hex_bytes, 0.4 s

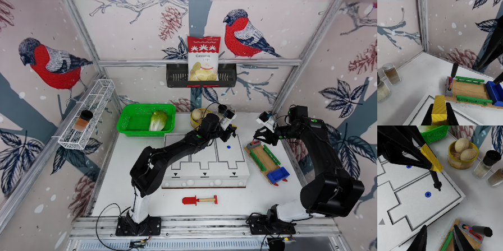R 336 618 462, -62 67 40, 54 0 84, 33. L 226 619 508, 85 27 45, 48 -7 -87, 13. Camera 878, 0 76 65, 100 0 0

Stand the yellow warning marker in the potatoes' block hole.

72A6916C563A7BE984A4F85794178D9547427F8FFF
